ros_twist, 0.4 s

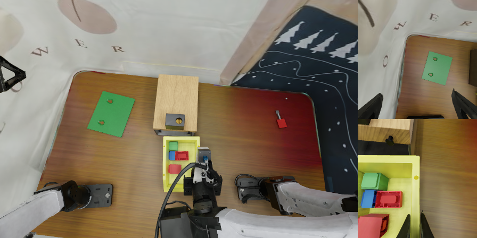R 85 -77 77, 67 -5 -74, -3 -100 4, 11. L 271 350 316, 48 0 -88, -1 -100 0, 92. Camera 85 -3 609, 27 -3 -96, -4 -100 2

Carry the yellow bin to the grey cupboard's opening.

right_twist: {linear: {x: 0.010, y: 0.022, z: -0.001}, angular: {x: 0.01, y: 0.00, z: -0.06}}
right_gripper: {position: 0.000}
left_twist: {linear: {x: 0.000, y: 0.000, z: 0.000}, angular: {x: 0.00, y: 0.00, z: 0.00}}
left_gripper: {position: 0.092}
